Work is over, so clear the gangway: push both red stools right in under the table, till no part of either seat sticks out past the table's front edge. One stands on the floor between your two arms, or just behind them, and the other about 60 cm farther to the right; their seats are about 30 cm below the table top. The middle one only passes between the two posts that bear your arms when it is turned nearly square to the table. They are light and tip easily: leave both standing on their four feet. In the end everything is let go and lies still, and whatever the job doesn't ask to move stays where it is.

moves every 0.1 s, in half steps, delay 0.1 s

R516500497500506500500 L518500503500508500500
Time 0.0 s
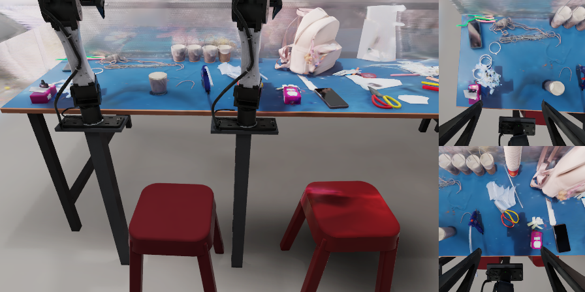C534 R536568554501589546600501496092 L383569557502590544600498499092

R532500494500514500500 L534500503500514500500
R565504483500528500500 L571502505500528500500
R588506475500538502500 L596504503500540500500
R613514461498552502500 L628508494500554500500
R625516452500558504500 L645510487500562502500
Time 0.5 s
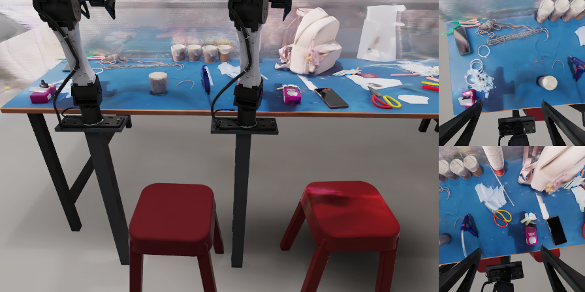C534 R550569550510589544597502475092 L399570557511590542597498477092

R628524442500564506500 L654514472502566502500
R623530434501566508500 L654516462502568502500
R615538427501566510500 L646524447500568504500
R608542422501568512500 L642524437502568504500
R600546414501568512500 L635532424502570506500
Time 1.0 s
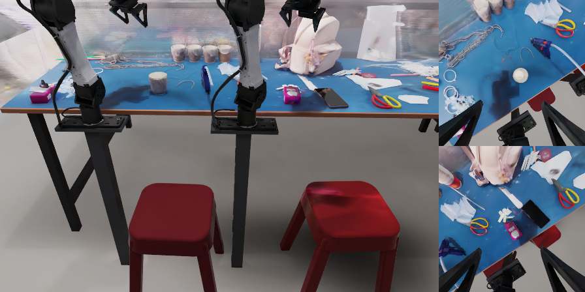C534 R575574537524590536579504438092 L429574548528591531577498437092

R595550410503568514500 L630536414503570508500
R589552403503570514500 L619542403503570510500
R583556399505570514500 L612546395505570510500
R574558396505570516500 L599552384505570510500
R568560391507570515500 L591554377505570510500
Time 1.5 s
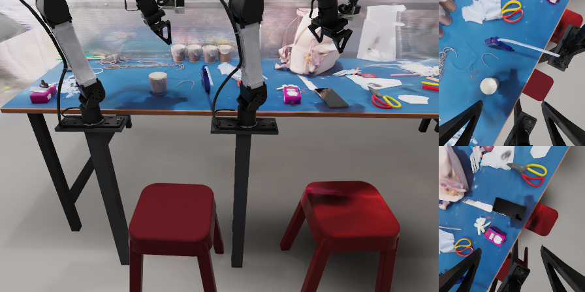C534 R595585516532592523541509409092 L457582527536592514536501407092

R560564387507570515500 L576558368507570512500
R553566386509570515500 L568560362509570511500
R545570386509570515500 L553566360509570511500
R541572385511570517500 L543568358511568511500
R531576383511572517500 L529574355511568511500
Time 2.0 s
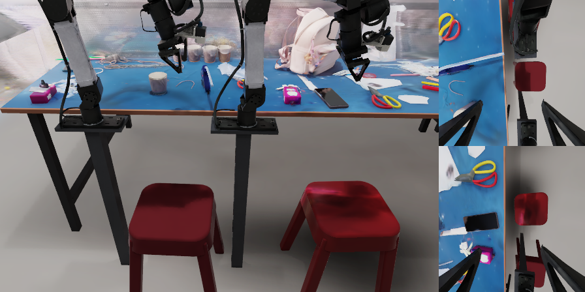C534 R608598491531594512495514401092 L472595496532595499486504401092

R529578383511572517500 L519576354513568511500
R521582384513572517500 L505580357515568513500
R519586382513572517500 L497584358515568513500
R513592383513572517500 L486590363517566511500
R511596385515572517500 L478594367519566511500
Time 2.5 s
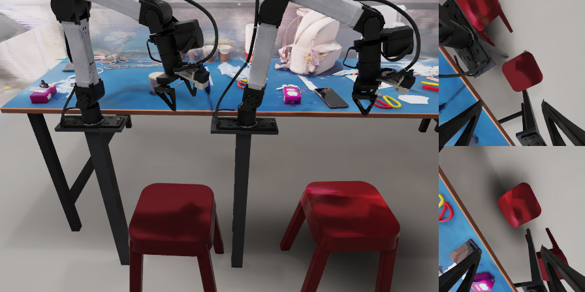C534 R614615466524597505449517416092 L474612464521598493441507419092

R509602387515572517500 L468600374521564512500
R511604387515572517500 L465604378521564512500
R518606388513570513500 L459614387523562510500
R522608390511568511500 L460618393523560510500
R518618400511564511500 L461626405525558510500
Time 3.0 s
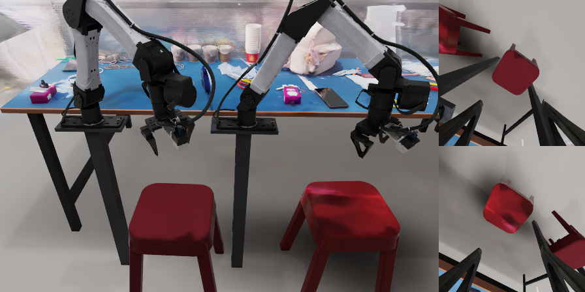C534 R614640443512599506415513449092 L466635436508600500412507454092

R517624408511562513500 L467632412525554508500
R514634423509556513500 L482632417520550504500
R513638431509552511500 L488636423518546503500
R510644445507546512500 L493644440516540503500
R508648453507542510500 L496652454516534503500
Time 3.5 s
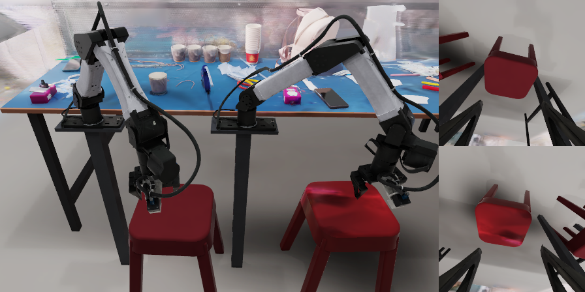C534 R615673426502599512401504485092 L455671421500598518401502489092

R504642468505536508500 L500644472514526503500
R502632476505530508500 L504636480510522501500
R501608484502522504500 L509612483504516500500
R503590488500516502500 L511594485502512498500
R501562490500512500500 L511566485498510496500
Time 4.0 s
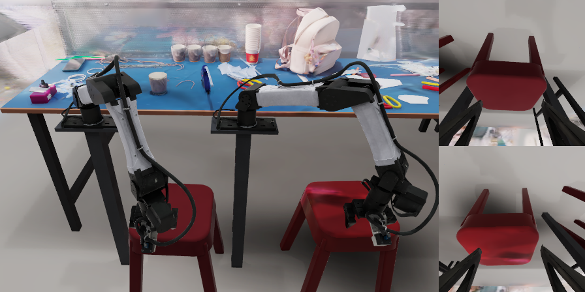C534 R613701424498599516400498499092 L452699421497596528400497500092

R505546490498510498500 L511548483496508496500
R507524487498508496500 L511524481496508496500
R507512487498508496500 L512512477496506496500
R507506487498506498500 L514506477496506496500
R505504488500506498500 L514504477496506496500
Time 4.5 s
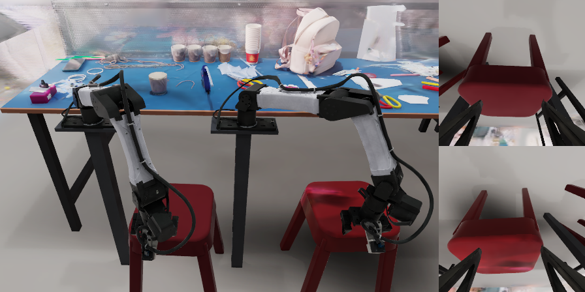C534 R613706424498599515400498501092 L452705422498596528400497501092

R505504490500506498500 L511506481498506496500
R503506492 L509506483498506496500
R500506494 L507504487
R500504498 L505502492
L506502494
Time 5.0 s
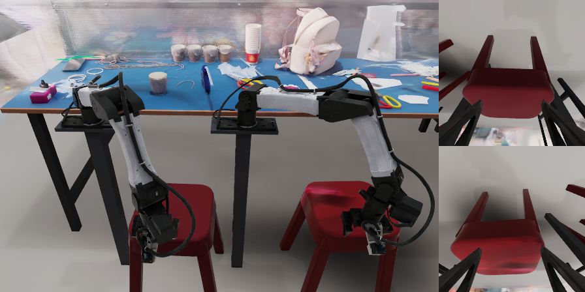C534 R614706423499599515400498503092 L453705420500596528400499503092

L504500496
hold
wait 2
R497522482 L501526492
R495542466500502500500 L505554484
R489580467500504502500 L501590490
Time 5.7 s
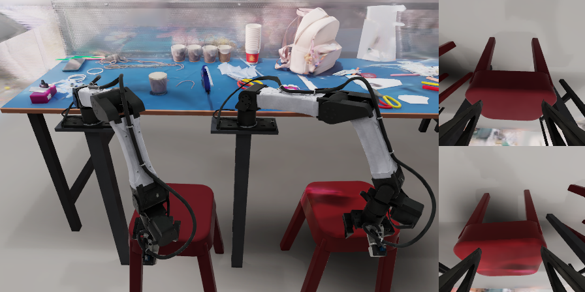C534 R615708421501599514400500505092 L455708417501596526400500504092

R484608479 L496610500
R489608513502502504500 L494598525
R495594540 L495576542
R506548550 L500536550
R522514550 L504510554
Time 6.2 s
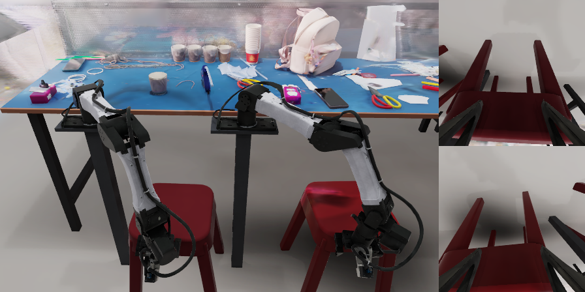C534 R611729420499599516400497509092 L454728419502597526400500506092

R524494550 L501500564504496504500
R516486551 L499492562504496504500
R525474536 L506484548
R529468538 L507478544
R532468550 L508476556
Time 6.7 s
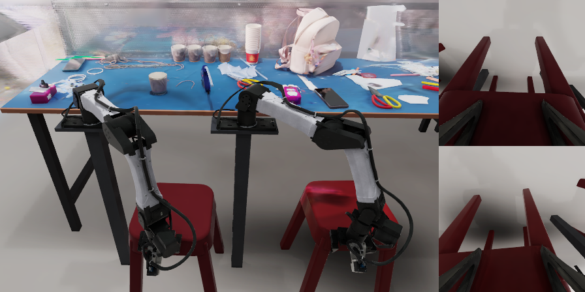C534 R611733428498599515400497508092 L453731427502597525400501506092

R533470560 L507478566504496502500
R536472575 L506480584506496504500
R537472585 L503480596506496504500
R536472606 L503480614508496503500
R537472618504500496500 L500480628508496503500
